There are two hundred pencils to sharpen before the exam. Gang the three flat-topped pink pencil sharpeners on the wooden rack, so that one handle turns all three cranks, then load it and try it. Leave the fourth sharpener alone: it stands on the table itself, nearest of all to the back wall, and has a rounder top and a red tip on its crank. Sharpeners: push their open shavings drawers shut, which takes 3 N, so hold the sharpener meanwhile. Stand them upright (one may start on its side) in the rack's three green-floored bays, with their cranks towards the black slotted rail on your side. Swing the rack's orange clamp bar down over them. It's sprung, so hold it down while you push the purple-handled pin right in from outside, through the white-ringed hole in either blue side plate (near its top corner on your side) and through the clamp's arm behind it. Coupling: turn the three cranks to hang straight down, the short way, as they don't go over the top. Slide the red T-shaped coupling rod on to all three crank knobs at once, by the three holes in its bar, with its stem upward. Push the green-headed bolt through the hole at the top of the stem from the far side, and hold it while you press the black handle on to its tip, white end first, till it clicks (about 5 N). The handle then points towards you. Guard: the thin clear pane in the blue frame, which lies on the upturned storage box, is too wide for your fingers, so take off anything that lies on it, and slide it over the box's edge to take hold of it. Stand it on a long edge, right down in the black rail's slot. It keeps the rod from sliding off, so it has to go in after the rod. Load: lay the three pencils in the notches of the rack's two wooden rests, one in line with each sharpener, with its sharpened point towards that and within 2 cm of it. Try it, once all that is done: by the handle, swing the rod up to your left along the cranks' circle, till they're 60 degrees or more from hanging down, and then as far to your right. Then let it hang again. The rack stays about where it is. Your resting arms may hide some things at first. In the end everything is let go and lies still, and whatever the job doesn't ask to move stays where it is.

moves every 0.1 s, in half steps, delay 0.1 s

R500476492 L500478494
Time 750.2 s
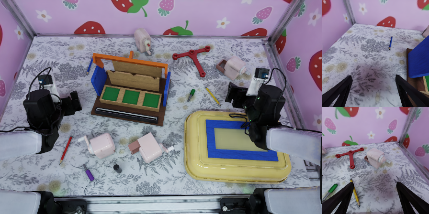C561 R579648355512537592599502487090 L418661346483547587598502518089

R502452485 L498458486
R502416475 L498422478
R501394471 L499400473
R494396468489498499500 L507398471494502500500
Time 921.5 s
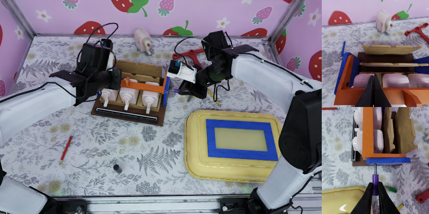C561 R522647346442580515521496598012 L465647359513569571598501481000

R447506511507490513490
R447506511509490512490
R447506511509490512490
R447506511509490512490
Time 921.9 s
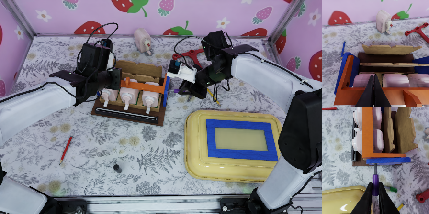C561 R522647346443581515522497598012 L465647359513569571598501481000

R447506511509490512490
R447506511509490512490
R447506511510488514490
R447506511510488514490
R447506511510488514490
R447506511510488514490
R447506511510488514490
R447506511510488514490
R500500500500500500490
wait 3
R494500501506494507490
R491498504509488512490
R489500507509488512490
R488502511507490511490
R486506512505492511490
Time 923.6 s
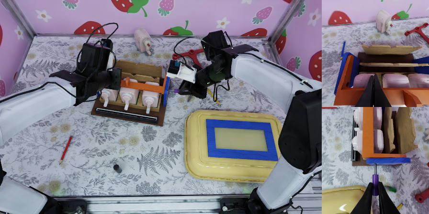C561 R522647346443581516520496598012 L465647359513569571598501481000

R485510512505492511490
R483512506505494511490
R480514503505494511490
R479512499505494511490
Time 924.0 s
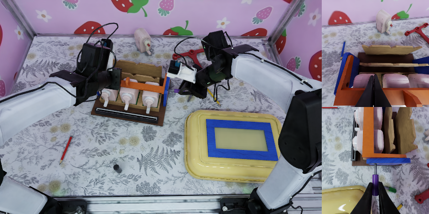C561 R522647346442580515520496598012 L465647359513569571598501481000

R476508496505494511490
R475504498504494509490
R473500501504494509490
R468502504504494509490
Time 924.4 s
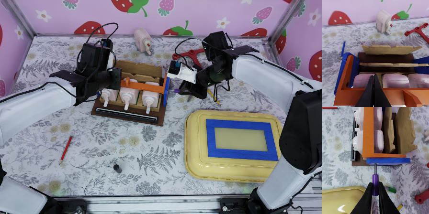C561 R522647346442580516520495598012 L465647359513569571598501481000

R465504507504494509490
R465506507504494509490
R459504508504494509490
R452504508504494509490
R449504509504492509490
R445504510505492511490
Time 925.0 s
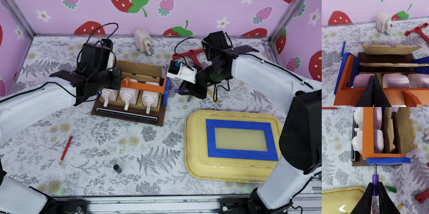C561 R522647346443580516521496598012 L465647359513569571598501481000

R447504511507492511490
R447506511507490513490
R447506511507490513490
R447506511508490515490
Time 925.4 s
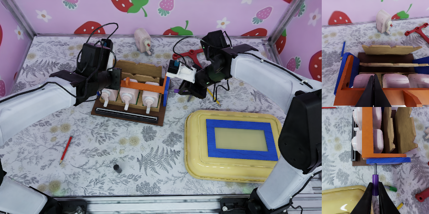C561 R522647346444581516522496598012 L465647359513569571598501481000

R447506511508490515490
R447506511508488515490
R447506511508488515490
R447506511510488514490
R447506511510488514490
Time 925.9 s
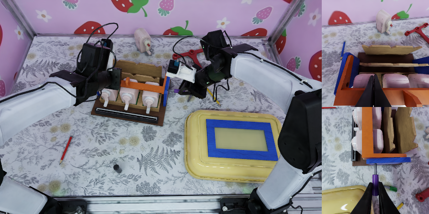C561 R522647346444581515522497597012 L465647359513569571598501481000

R447506511510488514490
R447506511510488514490
R447506511510488514490
R447506511510488514490
R500500500500500500490
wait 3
R494500501504494507490
R491498504509488512490
R490500509509488512490
R488502511507490513490
R486506512505492513490
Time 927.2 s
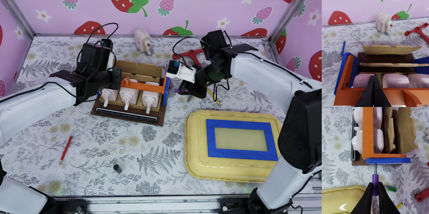C561 R522647346444581515520495598012 L465647359513569571598501481000

R485510512505494513490
R483514506505494513490
R480516503505494511490
R479512497505494511490
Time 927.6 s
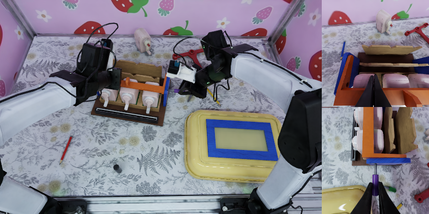C561 R522647346443581515520496598012 L465647359513569571598501481000

R476508494504494509490
R474504496504494509490
R473498501504494509490
R470502504504494509490
